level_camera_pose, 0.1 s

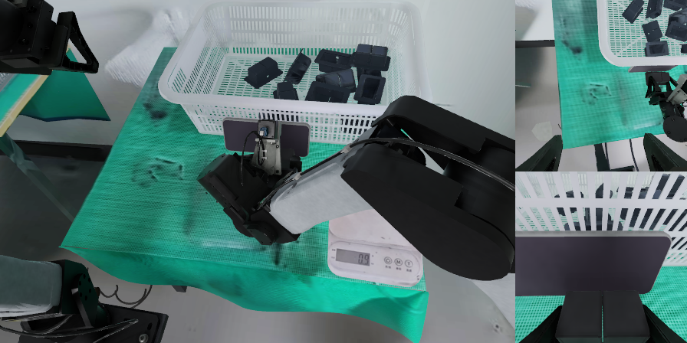R -14 538 433, 20 38 90, 98 -2 -21, 66. L -281 277 405, 23 88 41, 96 -14 -24, 78. Camera 565, -7 79 60, 100 9 0
R496634358520538590598498479066 L430569351523588541596486476078

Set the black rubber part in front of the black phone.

R496635357519538590598498480054 L430569351523588541596486476077
